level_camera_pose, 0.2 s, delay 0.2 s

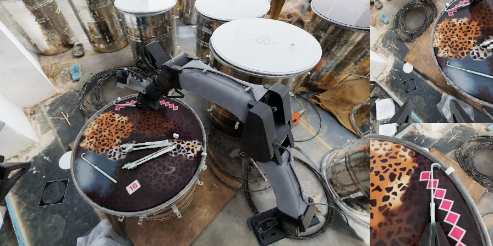R -175 444 382, -69 72 8, 11 0 99, 6. L -357 307 115, -4 75 66, 95 24 -22, 51. Camera 922, -2 83 56, 100 3 0
R456611345431572508511500599006 L411577279496575566595524478051

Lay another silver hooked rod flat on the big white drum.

R474586352425558532532489594000 L411577279496575566595524478050
